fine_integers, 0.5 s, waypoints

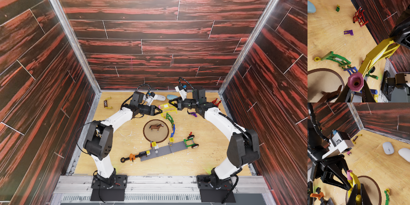R 404 -59 265, 39 84 -37, 74 -52 -42, 7. L 375 12 200, 15 -89 -44, -56 -44 70, 14. Camera -114 51 911, 62 0 -78, 0 -100 0
40383,-5910,26503,-19747,-6889,-9800,711,37491,1214,20002,19990,-5176,5332,1398

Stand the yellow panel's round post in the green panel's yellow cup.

40383,-5910,26503,-19760,-6879,-9807,2592,37365,1209,20000,19947,-5281,5265,0
